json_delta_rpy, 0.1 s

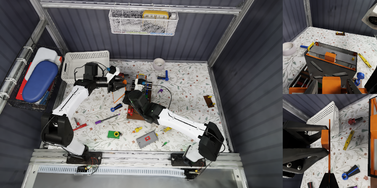R 313 59 246, 74 50 -44, 13 -75 -65, 3. L 374 83 254, 19 -94 -28, -97 -22 7, 42. Camera -100 -15 981, 48 -1 -88, 2 -100 2

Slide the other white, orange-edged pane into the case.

{"right": {"grip": 0.00}, "left": {"position": {"x": -0.6, "y": 8.2, "z": 2.0}, "rotation": {"roll": -0.1, "pitch": -0.1, "yaw": 0.1}}}
